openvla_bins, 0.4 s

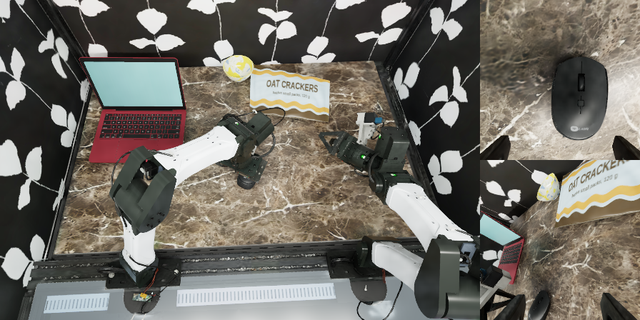R 254 -59 831, -58 -46 68, 65 24 72, 65. L 7 28 877, 5 33 94, 90 39 -18, 86. Camera 858, 0 -46 -89

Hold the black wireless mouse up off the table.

128 128 128 128 127 128 171 135 131 130 124 127 130 230
